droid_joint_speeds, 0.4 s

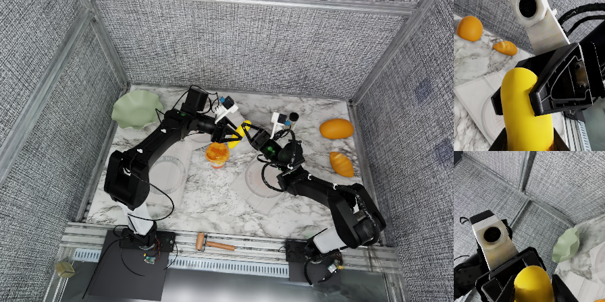R joints 33 89 40 60 -19 64, 353 -22 276, 62 77 18, 48 -19 -86, 31. L joints -22 102 84 -29 65 13, 333 3 252, -8 -95 -32, -87 -9 49, 36. Camera -139 26 983, 48 1 -87, 7 -100 2

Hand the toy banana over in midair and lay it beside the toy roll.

[0.00, 0.01, 0.01, 0.00, 0.00, 0.00, 1.00, 0.00, 0.00, 0.00, 0.00, -0.01, 0.00, 0.35]
